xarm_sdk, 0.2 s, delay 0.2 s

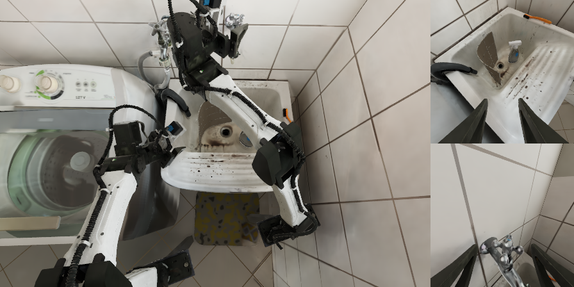R 564 -199 641, 49 -87 -1, -87 -49 3, 84. L 369 47 407, 29 -67 -68, -94 -35 -5, 50. Camera 124 -1 1038, 30 -10 -95, -33 -95 0
right.set_servo_cartesian([564.3, -199.0, 641.3, 101.7, -88.5, 17.9])
right.set_gripper_position(761)
left.set_servo_cartesian([368.9, 47.0, 407.3, -175.8, -47.0, -72.6])
left.set_gripper_position(448)

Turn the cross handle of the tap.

right.set_servo_cartesian([568.6, -211.4, 638.6, 106.0, -88.5, 12.9])
right.set_gripper_position(766)
left.set_servo_cartesian([368.9, 47.0, 407.4, -175.8, -47.0, -72.6])
left.set_gripper_position(454)
